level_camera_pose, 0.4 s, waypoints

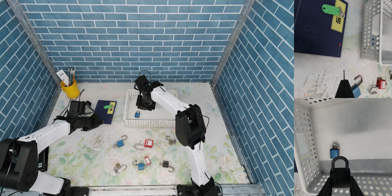R -10 752 557, -16 95 28, 97 20 -12, 31. L -247 770 469, 42 77 48, 85 -52 8, 2. Camera 868, 1 77 64, 100 -1 0
R498688389484595528597520488031 L438693367542577548585448508002

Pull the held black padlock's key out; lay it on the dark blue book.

R504705391497599516599500514000 L425702385529580552587455520000
